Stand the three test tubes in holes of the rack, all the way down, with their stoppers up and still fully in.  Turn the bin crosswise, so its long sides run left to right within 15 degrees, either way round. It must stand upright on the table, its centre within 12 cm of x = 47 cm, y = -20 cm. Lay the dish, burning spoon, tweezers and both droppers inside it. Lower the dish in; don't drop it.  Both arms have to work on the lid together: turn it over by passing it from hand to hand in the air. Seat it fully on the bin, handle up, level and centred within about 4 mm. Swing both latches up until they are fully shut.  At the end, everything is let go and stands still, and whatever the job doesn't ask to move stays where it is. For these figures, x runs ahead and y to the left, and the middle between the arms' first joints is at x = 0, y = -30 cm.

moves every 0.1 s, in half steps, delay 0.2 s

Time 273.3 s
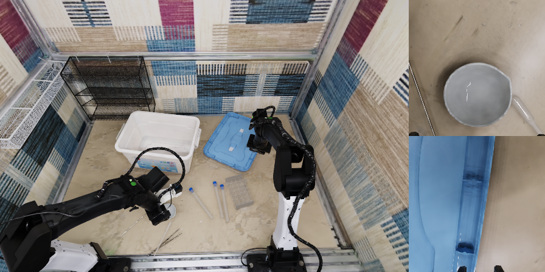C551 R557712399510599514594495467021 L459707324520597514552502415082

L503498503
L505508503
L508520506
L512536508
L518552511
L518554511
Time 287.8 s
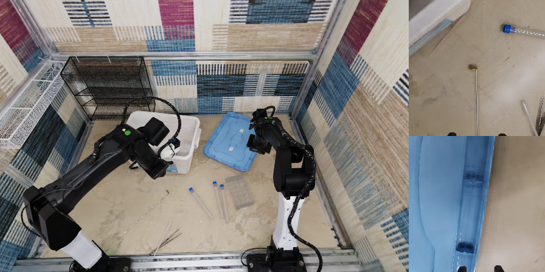C551 R557712399510599514594495467021 L460674343513598517572502431029

L512588429510462494500
L514588434512462492500
L517584440513462491500
L518580445513462491500
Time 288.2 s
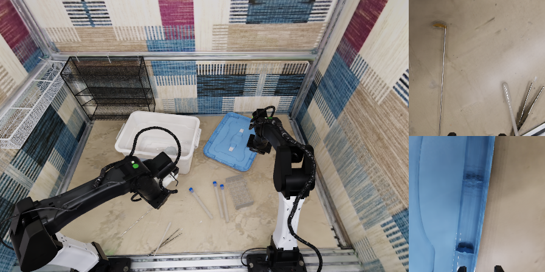C551 R557712399510599514594495467021 L460692324507599513581502441029

L516566457512466489500
L515552468512468489500
L514532485512472489500
L512522489512478489500
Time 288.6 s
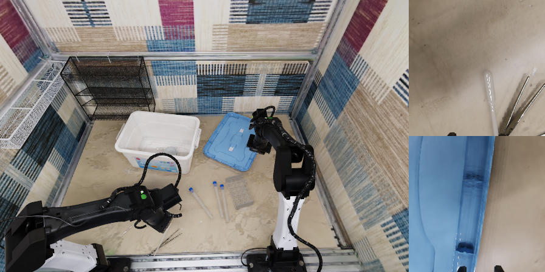C551 R557712399510599514594495467021 L462707312504599514587503451029

L507510499510484494500
L503504503509488495500
L499496508509490498500
L495498507507494499500
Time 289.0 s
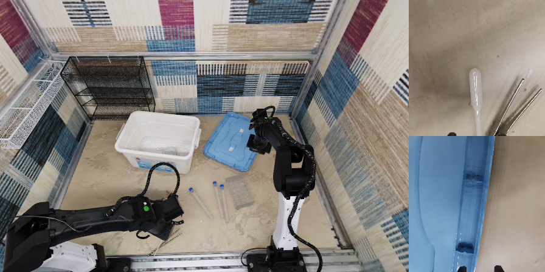C551 R557712399510599514594495467021 L464712309506598516591501458029

L492498507506496500500
L491498505504496502500
L490496506504496502500
L490496506504498502500
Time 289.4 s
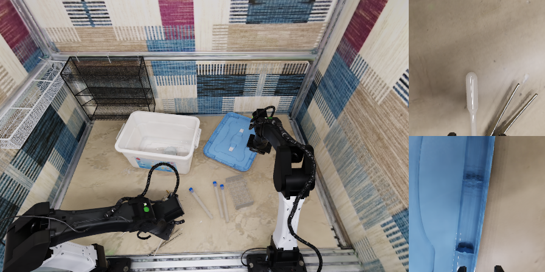C551 R557712399510599514594495467021 L465712309507598517592500460029

L490496506505498503500
L488496505505498503500
L490496506504498502500
L491496505
L490496504
L491496505
L491496505
L490496504
L491496505
L491496505
L491496505
L491496505
L491496505
L491496505
L490498504
L491498502
L494500500
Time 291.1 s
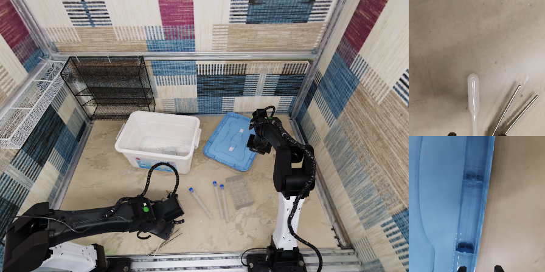C551 R557712399510599514594495467021 L464711309507598519592501460029

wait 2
L497506500
L496512501500496503500
L498514501
L500516503
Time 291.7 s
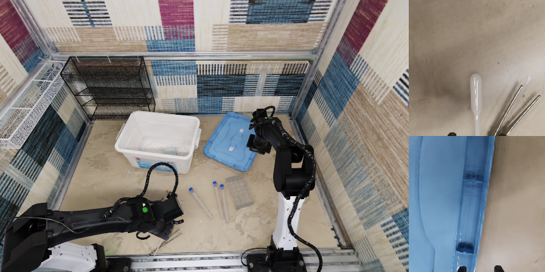C551 R557712399510599514594495467021 L464711310507598519592501461029

L504520505
L503522503
L504524505500498500500
L504524505
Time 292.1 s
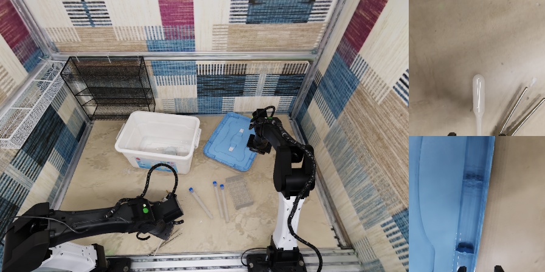C551 R557712399510599514594495467021 L464712310507598520592502462029

L505522506
L504522507500496500500
L505522509
L504522507
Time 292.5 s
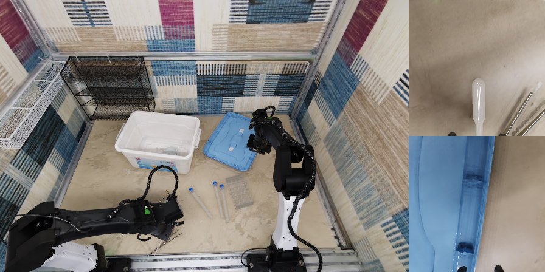C551 R557712399510599514594495467021 L464716310506598520592502462029

L504522507
L502524509
L502522509
L502522509
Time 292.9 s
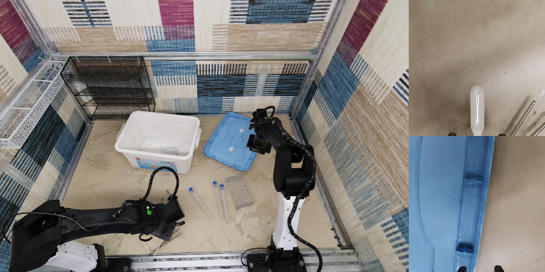C551 R557712399510599514594495467021 L464718310506598520593502463029

L504522507
L504522507
L502524506
L504524507
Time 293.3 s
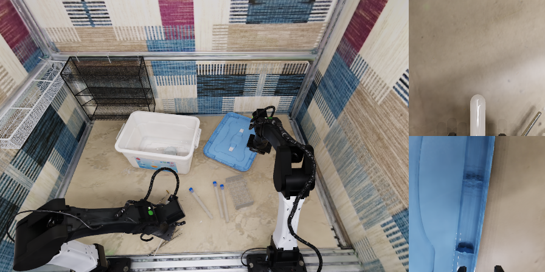C551 R557712399510599514594495467021 L464720311506598520593501463029

L502522506
L501522507
L500500500
hold
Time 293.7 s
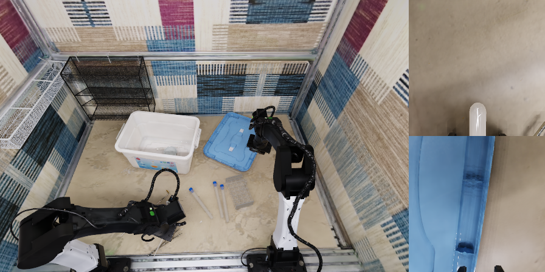C551 R557712399510599514594495467021 L464722311506598520593502464029

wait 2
L500502500500500500482
L500502500500500500482
L500502500500500500479
L500502500500500500487
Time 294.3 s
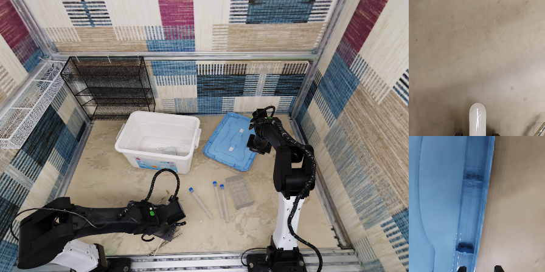C551 R557712399510599514594495467021 L464722311506598520593502464016

L500502500500500500492
L500502500500500500492
L500502500500500500492
L499486498
L499472498
L490448498
L487426501
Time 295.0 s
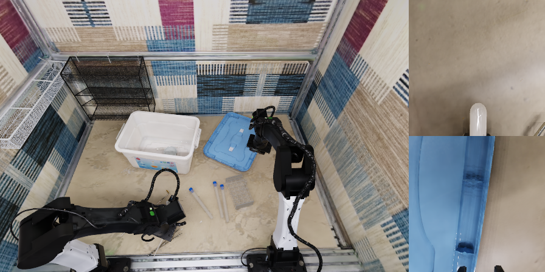C551 R557712399510599514594495467021 L464722311506598520593502464009

L486424502
L481436503
L479460500497502505492
L483474499497502505492
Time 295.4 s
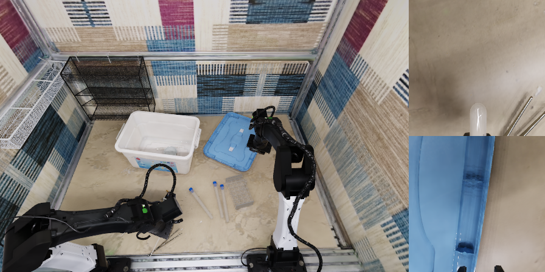C551 R557712399510599514594495467021 L463713311508597521593500464009

L493482501
L500482503
L504482505
L507484505
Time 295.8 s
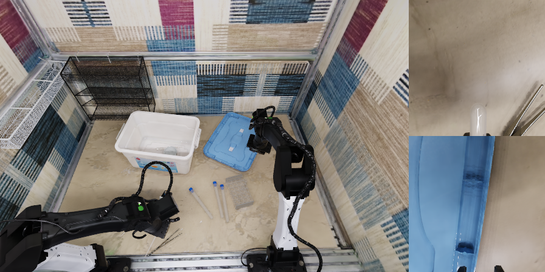C551 R557712399510599514594495467021 L460711311505598520594503465009

L508482506
L508482506
L508484506
L508484506
L508482506
L510484505
L510484505
L508482506
L510482505
L510484505
L510484505
L510484505
L510484505
L510484505
L508484506
L505490503
